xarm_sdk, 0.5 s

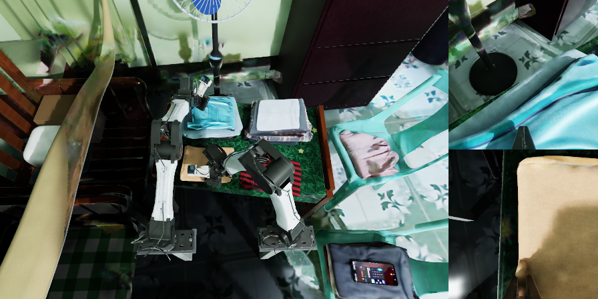R 264 84 29, 7 46 -89, 100 -7 4, 9. L 652 82 110, 60 -46 -65, -62 -79 -2, 0. Camera -139 17 1029, 48 -2 -88, -3 -100 0
right.set_servo_cartesian([263.8, 84.2, 29.2, 177.2, -27.5, 87.2])
right.set_gripper_position(78)
left.set_servo_cartesian([652.2, 81.6, 110.0, -178.7, -49.4, -39.1])
left.set_gripper_position(0)

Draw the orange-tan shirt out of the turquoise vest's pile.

right.set_servo_cartesian([263.8, 86.4, 32.2, 177.4, -27.9, 87.6])
right.set_gripper_position(0)
left.set_servo_cartesian([641.3, 86.1, 90.8, -180.6, -45.1, -37.1])
